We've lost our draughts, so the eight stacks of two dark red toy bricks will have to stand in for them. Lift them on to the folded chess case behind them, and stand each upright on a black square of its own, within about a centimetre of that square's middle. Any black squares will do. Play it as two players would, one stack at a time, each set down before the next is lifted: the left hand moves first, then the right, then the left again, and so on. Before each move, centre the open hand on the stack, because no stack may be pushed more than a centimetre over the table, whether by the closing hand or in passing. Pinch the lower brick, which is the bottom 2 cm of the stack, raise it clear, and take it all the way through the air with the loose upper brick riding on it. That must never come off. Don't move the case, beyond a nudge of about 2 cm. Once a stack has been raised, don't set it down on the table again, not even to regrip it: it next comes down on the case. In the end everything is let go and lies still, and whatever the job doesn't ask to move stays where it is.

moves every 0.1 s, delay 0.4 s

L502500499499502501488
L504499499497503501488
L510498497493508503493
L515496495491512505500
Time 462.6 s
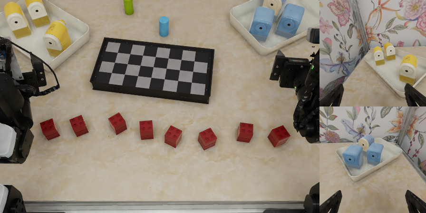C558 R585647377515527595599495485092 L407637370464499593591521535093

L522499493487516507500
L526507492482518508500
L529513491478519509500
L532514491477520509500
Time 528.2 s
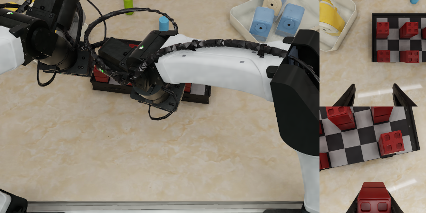C558 R502653352516590540594499466031 L447638368506584555599502486056

R489501521501493502500 L486504490497502500500
R491501519502495502500 L489503491497502499500
R492500517502496503500 L491503492497502499500
R492499515502497503500 L493503492497502499500
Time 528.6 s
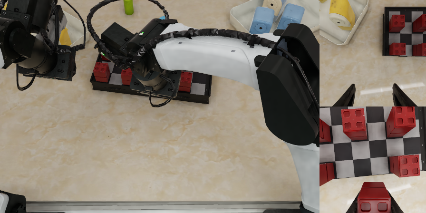C558 R501654361514591540597495477031 L438638365505585553599503486056

R492499516502497503500 L494503492497502499500
R492499516502498503500 L494503493497502499500
R492501516502498503500 L493503493497502499500
R493500513502499503500 L495504493497501499500
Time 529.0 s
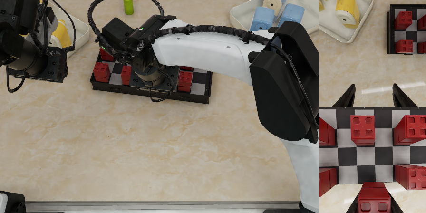C558 R500655364513591540598494482031 L434638364505585553599503486056

R494499511502499503500 L498503493
R494497509502500503500 L501503493
R494496509502500504500 L501502494
R495497508502500504500 L501502494
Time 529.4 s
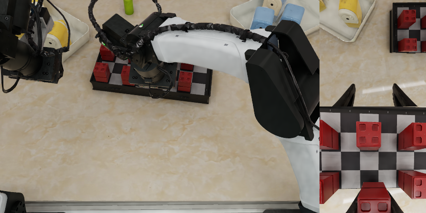C558 R499656367512591540599494484031 L432639364505585552599503485056

R496498508502500503500 L501502494
R497498507502501503500 L501502495
R497498504 L500502496
R497498502 L500501498
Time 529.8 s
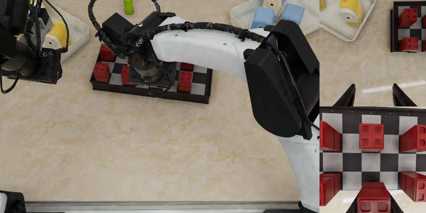C558 R499656367511591540599495485031 L432639364506585552599503485056

R498499501
hold
hold
hold
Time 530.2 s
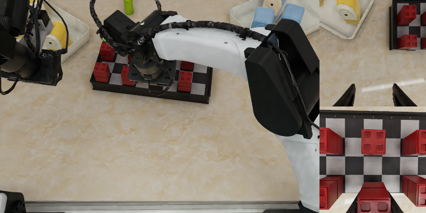C558 R498656369510591541599497485031 L432639363506586551599502485056

hold
R500505500
R501508500
R501511500
R503513499500501500500
R505517498
R506518497
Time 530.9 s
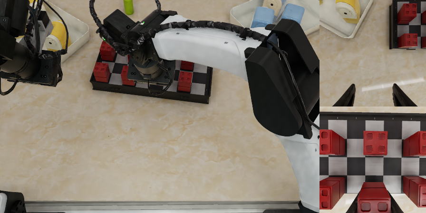C558 R497656369508590542599498485031 L432639362507586550599501485056

R505517498
R504515498
R505513498
R505510498
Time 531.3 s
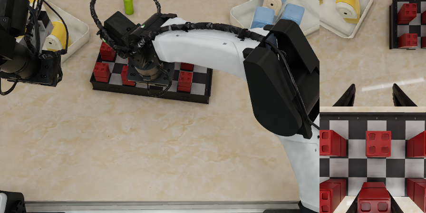C558 R497658370507590543599499485031 L432639362507586550599501485056

R506509497
R506509497
R506509497
R506507497
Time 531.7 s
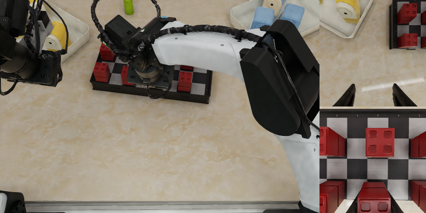C558 R497660370507590543599500485031 L432639362507586550599501485056

R504504498
R502502499
hold
hold
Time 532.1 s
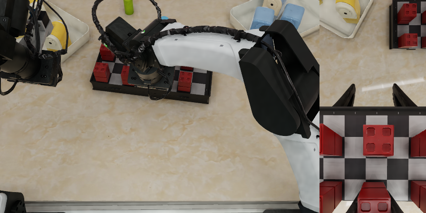C558 R497661370508590543599499484031 L432639362507586550599501485056

R500500500500500500526
R500500500500500500526
R500500500500500500515
hold
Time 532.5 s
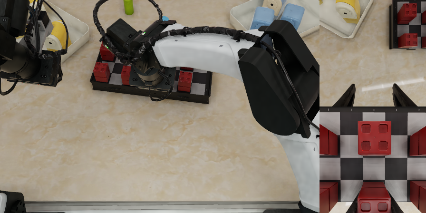C558 R498662369508590542599498484031 L432639362507586550599501485056

hold
hold
R500494497
R499489493
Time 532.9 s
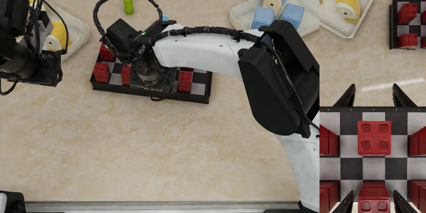C558 R498662369508590542599498484056 L432639362507586550599501485056

R498475485
R496460477
R498443470
R497426465503499502500
R498435474504499503500
R514449478504500502500
R530466479
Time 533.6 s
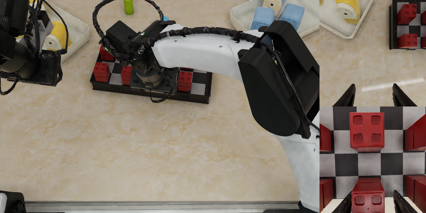C558 R499660365511591539598495482056 L432639362507586550599501485056

R539474477
R542475479
R541476483504500501500
R540479485504500501500
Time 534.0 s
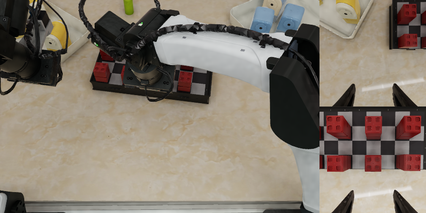C558 R498646358507591541599499484056 L432639362507586550599501485056

R540482488504500502500
R536483490504499502500
R534485491504498502500
R524486493504497502500
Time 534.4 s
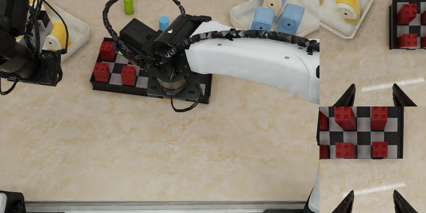C558 R514643349511592539598496482056 L432639362507586550599501485056

R519487494504497502500
R515489495503497502500
R515489496503497501500
R513489497503497501500
